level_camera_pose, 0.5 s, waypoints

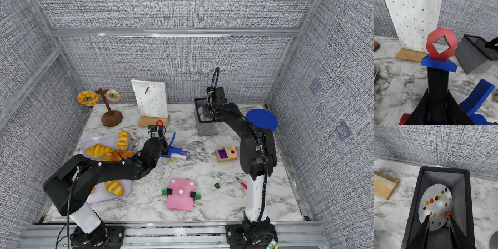R 117 730 683, -17 72 67, 97 1 24, 33. L -123 751 516, 13 41 90, 98 -18 -6, 25. Camera 878, 0 78 63, 100 0 0
R529682421483572567597501524033 L469688379513541590598482494025

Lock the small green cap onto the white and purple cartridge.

R530672410483580558594496534042 L469688379513541590598482494000
